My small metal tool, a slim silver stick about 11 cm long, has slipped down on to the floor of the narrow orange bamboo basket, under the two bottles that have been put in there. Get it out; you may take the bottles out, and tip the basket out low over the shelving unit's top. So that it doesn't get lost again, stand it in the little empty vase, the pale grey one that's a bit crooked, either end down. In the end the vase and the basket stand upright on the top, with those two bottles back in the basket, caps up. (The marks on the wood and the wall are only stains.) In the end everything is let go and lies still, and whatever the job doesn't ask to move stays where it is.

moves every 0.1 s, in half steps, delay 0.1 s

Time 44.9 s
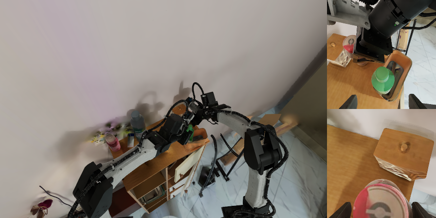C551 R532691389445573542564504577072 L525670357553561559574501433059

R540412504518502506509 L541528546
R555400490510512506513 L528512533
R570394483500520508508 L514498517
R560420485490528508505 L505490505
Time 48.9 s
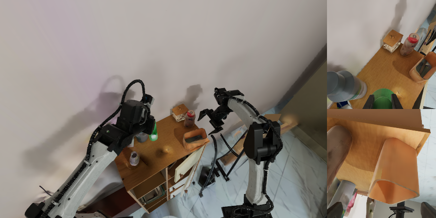C551 R550689368453588492551520417093 L480640354530561573593500462020

R502512483472530504500 L404488480504478499490
R502512481472530504500 L403490478502478500490
R502512481472530504500 L403490478502478500490
R503508485475528506500 L415490477502482500490
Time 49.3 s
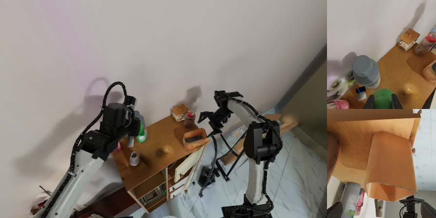C551 R549691365450585487539509408093 L464639351520561577597500475020

R503502493482522504500 L441494482502488500490
R504500499490514502500 L453496484502492500490
R507498503496508501500 L460498486502494500490
R509500502 L460498486
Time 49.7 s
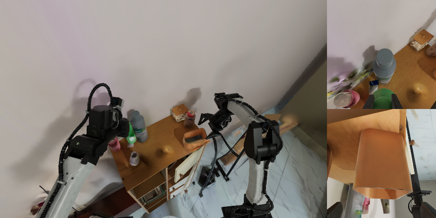C551 R548691363447583484530501405093 L453638349513561579599500484020

R509500502 L464496487502496502490
R509500502 L473494488
R509500502 L479494490502498502490
R506500501 L479496490
